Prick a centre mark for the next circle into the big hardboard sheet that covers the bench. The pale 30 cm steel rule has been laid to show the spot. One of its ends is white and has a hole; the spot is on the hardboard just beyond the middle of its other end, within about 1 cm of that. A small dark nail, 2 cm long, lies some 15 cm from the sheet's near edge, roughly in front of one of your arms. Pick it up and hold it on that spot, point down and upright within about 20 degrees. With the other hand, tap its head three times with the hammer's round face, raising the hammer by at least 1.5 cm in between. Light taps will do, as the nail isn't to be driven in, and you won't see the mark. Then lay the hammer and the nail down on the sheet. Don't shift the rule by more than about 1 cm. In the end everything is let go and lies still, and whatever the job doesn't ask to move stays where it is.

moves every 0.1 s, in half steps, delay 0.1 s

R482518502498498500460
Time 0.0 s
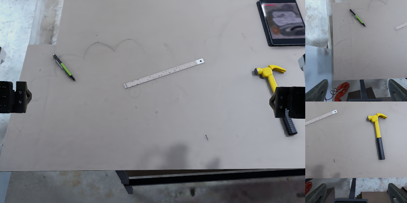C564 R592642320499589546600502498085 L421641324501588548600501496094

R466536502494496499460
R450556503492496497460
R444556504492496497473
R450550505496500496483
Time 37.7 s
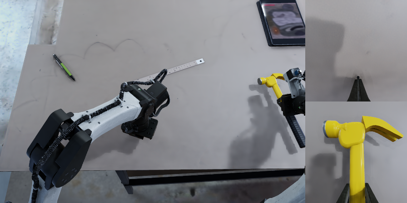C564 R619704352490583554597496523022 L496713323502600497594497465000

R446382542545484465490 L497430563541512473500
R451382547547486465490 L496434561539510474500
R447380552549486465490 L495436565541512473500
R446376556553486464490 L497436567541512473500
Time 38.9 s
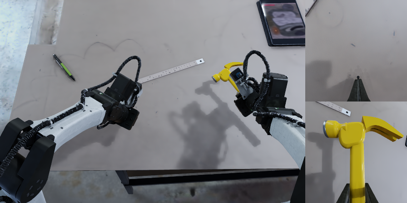C564 R580695356493570571578460548022 L487710339524594526586492449000

R468368556560494476490 L516426555537512470500
R462364558562494477490 L514424557539512470500
R482366554556498482490 L519424548535510474500
R473366553558498482490 L513424549535510472500
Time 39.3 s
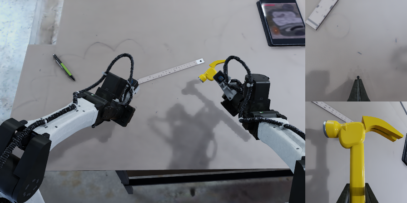C564 R572693358493565575570449551022 L486709343531590531583490444000

R451368553560492480490 L510422555539512470500
R431368554564488477490 L505422562543512467500
R449372552559492484490 L508422555539510472500
R453376553559494486490 L512418555541512471500
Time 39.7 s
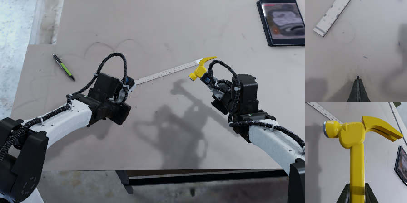C564 R561689360489559580559439552022 L483710346538585536580489441000

R451384553559496484490 L514418557543514471500
R437388555560494480490 L507422562545516469500
R423390552560490480490 L503422564547514469500
R417386553562488481490 L503426566547516469500
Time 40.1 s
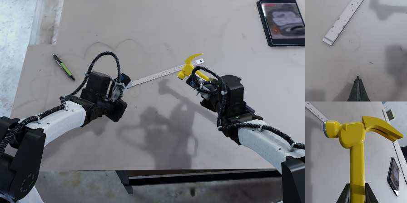C564 R551689362487553584548429552022 L482708351546578542577489437000

R422378557565490485490 L505432562547518469500
R450372556561498491490 L509438551540516476500
R473364553556504500490 L514446537532512480500
R494356553553508506490 L517446526525508485500
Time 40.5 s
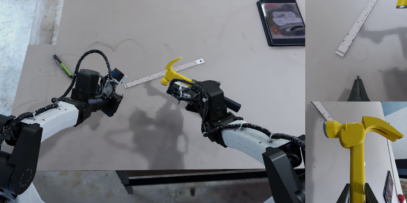C564 R541692362483549585534422552022 L481706357554569548573490432000

R500356552551510511490 L516448520521506488500
R499360550549510511490 L512452521519506488500
R499362550548510513490 L512452519519506488500
R473368549551504507490 L507456527523506486500
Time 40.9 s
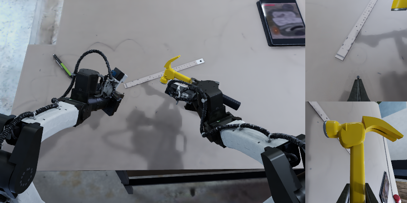C564 R541688364485545588534419547022 L482705357557566549571490430000

R440386545550494501490 L496464537526508483500
R417414535548486493490 L488476541528510483500
R402448527539482490490 L486488540528510483500
R402474523535480484490 L492502535526512483500
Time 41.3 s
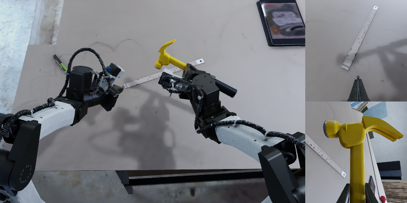C564 R529679370481529594527410533022 L480702363564555554568493427000

R414480521533482484490 L495504531524514483500
R424470522535486488490 L497496530525512485500
R438458521534488494490 L497490526523510488500
R446454520530492501490 L501490524521508490500
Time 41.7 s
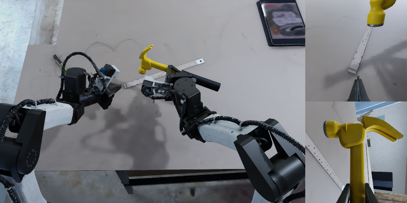C564 R519683371476526593514406530022 L479704367569547555564495424000

R456456517527496505490 L500494520515508492500
R459462514523498508490 L500500518512506495500
R465470512519498508490 L498500518510504495500
R469472509517498508490 L498494520510502495500
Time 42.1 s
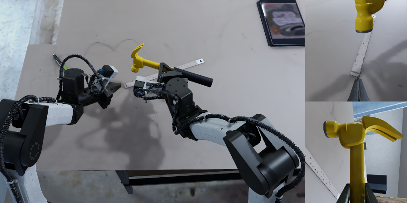C564 R514682373475522594512404526022 L479706368572542555562496421000

R473472509515500510490 L498494522510502495500
R475470509515500510490 L498490522510500497500
R475472509515500510490 L499492524510500497500
R475474509515498510490 L501494524510500497500
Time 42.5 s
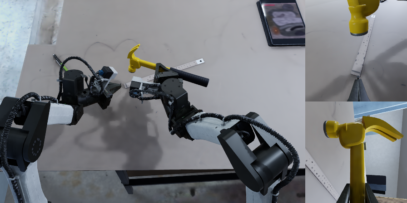C564 R512683374475522594511404525022 L479707368573541554561497421000

R479474506515498510490 L500492522508500497500
R483472506513498511490 L498490520506498499500
R487468505515498510490 L498484520508498499500
R487466505515498512490 L498482520508498499500
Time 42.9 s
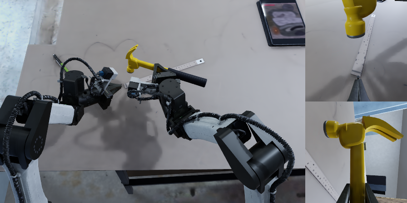C564 R511684374475522594511404525022 L479708368574541554561497421000

R487466505515498512490 L498482520508498499500
R486468503513498511490 L498484520506498499500
R488470503511498511490 L498486518
R490472501511500509490 L497494510
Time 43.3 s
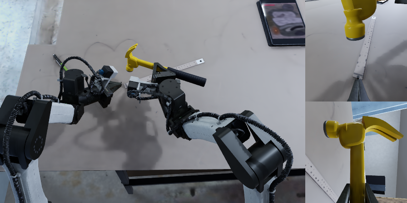C564 R510683374474519595513403523022 L479706371574539556561499421000

R494478503509500507490 L498502504
R498488502504500504490 L498504500
L498504500
hold
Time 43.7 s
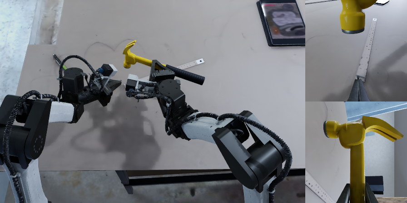C564 R509680375473514595516403518022 L479706371574538556561499421000

R502504500
R502504500
R502504500
R502504500
R502504500
R502504500
R502504500
R500504500
R500504498
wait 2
R500504500
hold
R493522495 L504508504502500500500
R487536491 L509514507
R489536491 L509512507504500500500
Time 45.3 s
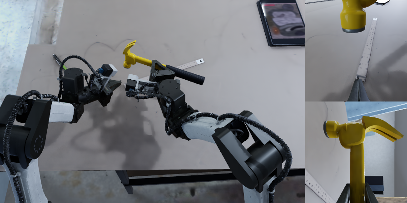C564 R509681375473515595515403519022 L479708371573539556561498421000

R487538489 L511504509508500497500
R489528487 L511494509510502497500
R491520489507502505490 L513494507510502497500
R495518490507502507490 L513494505508502497500
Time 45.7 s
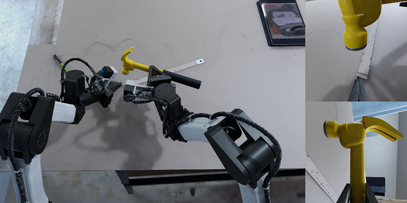C564 R506688373473518595513403522022 L479711372573539557562499421000

R497518490505504506490 L513492505508502497500
R499516490505504506490 L511492505508502497500
R499514490505504506490 L511492505506500497500
R499514490505502506490 L510494503
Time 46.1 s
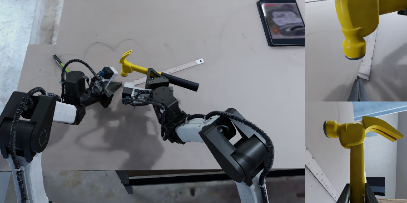C564 R505690373473517595513403521022 L479711372573537557562501421000

R499516490503502506490 L510496503
R501512490503502506490 L510496503
R501510490503502506490 L510494501
R503506492503502506490 L510492501
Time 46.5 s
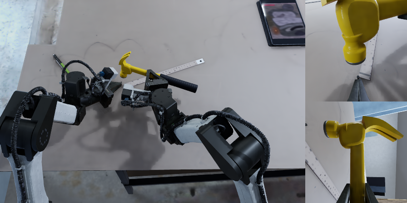C564 R504692373473517595513403521022 L478712373573537558562501422000

R503506492503502506490 L510490501
R503506492503502506490 L510490501
R505506491503502506490 L510492501
R505508491 L508494499
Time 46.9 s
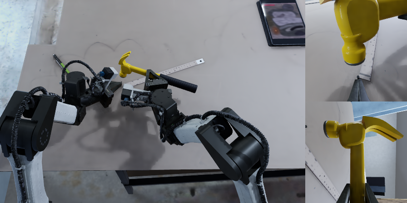C564 R504691372473515595515403519022 L479711373573536558562501421000

R505510493 L506496499
R504508496
R502504498
hold
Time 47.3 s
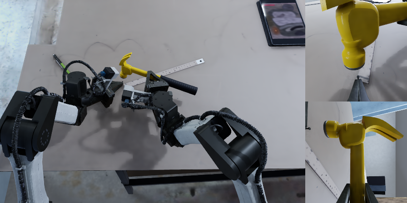C564 R505692372473515595516403519022 L480711373573536558562501421000

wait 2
L500504498496502500500
L499510494494502503500
L499512494494502503500
L499518488490502503500
L499524486486502503500
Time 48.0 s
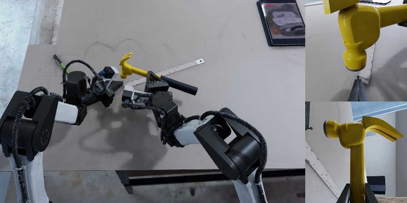C564 R505692372473514595516403519022 L480710373573535558562501421000

L497524486486502503500
L496528484482502504500
L496530482482502504500
L498528482484502504500
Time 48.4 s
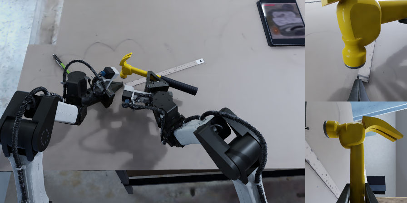C564 R505692372473514595516403519022 L480712372573538557562499421000

L496528480482502504500
L496532480482502504500
L496530480482502504500
L496532478480502504500
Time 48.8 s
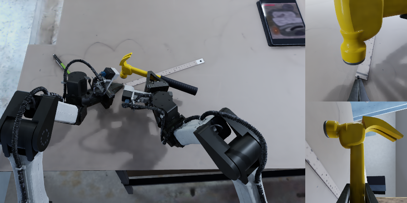C564 R505692372473514595516403519022 L480713372573539556562498421000

L495538474478502504500
L495538474478502504500
L500500500500500500500
hold
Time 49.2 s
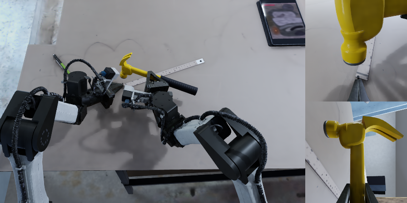C564 R505692372473514595516403519022 L480713372573539556562498421000

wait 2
L500492504504500500500
L501484508510500499500
L505484508510500499500
L507486505508500499500
L508494499
L508498497
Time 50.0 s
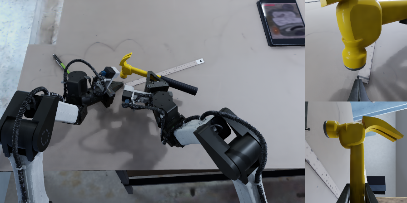C564 R505692372473514595516403519022 L480711373573537557562500421000

L504500498
hold
hold
L498504496
